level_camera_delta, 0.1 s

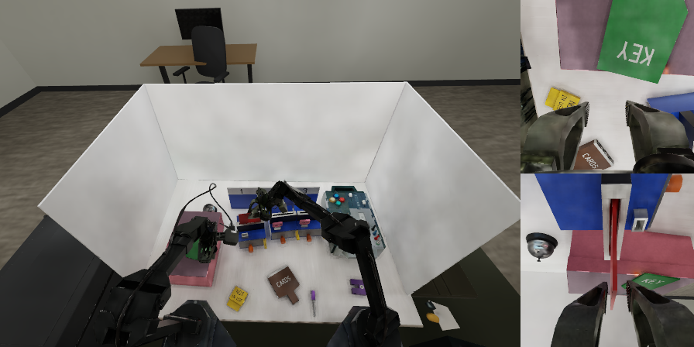R -70 818 537, -63 77 -10, 14 -1 -99, 16. L -210 822 372, 0 100 0, 2 0 100, 39. Camera 1010, -2 72 69, 100 3 0

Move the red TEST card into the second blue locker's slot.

R500503503499501500498 L500500500500500500499
